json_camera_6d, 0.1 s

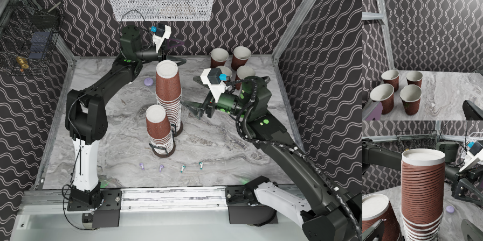R 29 -90 582, -89 -34 29, 44 -81 40, 89. L 4 -257 713, 100 -5 5, 7 89 -45, 89. Camera 830, 0 -43 -90
{"right": {"position": [0.029, -0.090, 0.582], "rotation": [-0.096, -0.481, -0.872, 0.438, -0.807, 0.396], "gripper": 0.089}, "left": {"position": [0.004, -0.257, 0.713], "rotation": [0.016, -0.456, -0.890, 0.069, 0.888, -0.454], "gripper": 0.089}}

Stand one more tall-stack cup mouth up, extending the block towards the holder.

{"right": {"position": [0.029, -0.093, 0.574], "rotation": [-0.082, -0.470, -0.879, 0.437, -0.810, 0.392], "gripper": 0.090}, "left": {"position": [0.004, -0.257, 0.713], "rotation": [0.016, -0.456, -0.890, 0.070, 0.888, -0.454], "gripper": 0.090}}
